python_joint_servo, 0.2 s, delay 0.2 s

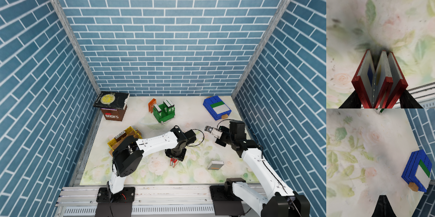R joints 3 57 39 -27 -13 -63, 293 -260 165, 68 23 -70, 72 -42 56, 0. L joints -61 113 88 -65 1 -39, 180 -22 82, 1 -2 -100, -38 -93 2, 51. Camera -130 60 895, 65 -1 -76, -1 -100 1
right.servo_j([0.044, 1.003, 0.681, -0.478, -0.219, -1.095])
right.gripper.move(0.000)
left.servo_j([-1.065, 1.964, 1.544, -1.133, 0.012, -0.678])
left.gripper.move(0.051)

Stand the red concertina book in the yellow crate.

left.servo_j([-1.062, 1.964, 1.515, -1.124, 0.013, -0.675])
left.gripper.move(0.000)
